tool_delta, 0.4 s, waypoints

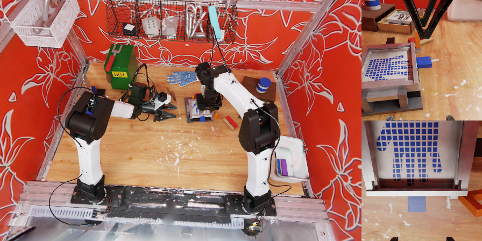R 132 742 485, -2 100 4, 100 1 9, 39. L -12 765 492, 97 26 -2, -2 1 -100, 43. Camera 857, 2 86 50, 100 -2 0

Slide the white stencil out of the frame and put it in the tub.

R494494518499496500501 L500500500500500500501
